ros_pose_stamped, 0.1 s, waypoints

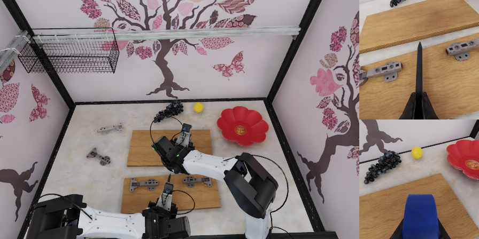R 384 -77 135, 83 -28 -49, -34 -94 -4, 30. L 166 13 77, 82 -8 -57, -21 -96 -17, 8. Camera -115 -47 891, 63 -1 -77, -2 -100 -1
right_pose: {position: {x: 0.3844, y: -0.0770, z: 0.1352}, orientation: {x: 0.847, y: -0.160, z: 0.502, w: 0.070}}
right_gripper: {position: 0.0299}
left_pose: {position: {x: 0.1655, y: 0.0133, z: 0.0766}, orientation: {x: -0.875, y: 0.134, z: -0.464, w: 0.027}}
left_gripper: {position: 0.0080}

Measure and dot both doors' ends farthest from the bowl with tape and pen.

right_pose: {position: {x: 0.3737, y: -0.0553, z: 0.1053}, orientation: {x: 0.812, y: -0.201, z: 0.530, w: 0.137}}
right_gripper: {position: 0.0000}
left_pose: {position: {x: 0.1732, y: 0.0047, z: 0.0777}, orientation: {x: -0.867, y: 0.025, z: -0.497, w: 0.008}}
left_gripper: {position: 0.0000}
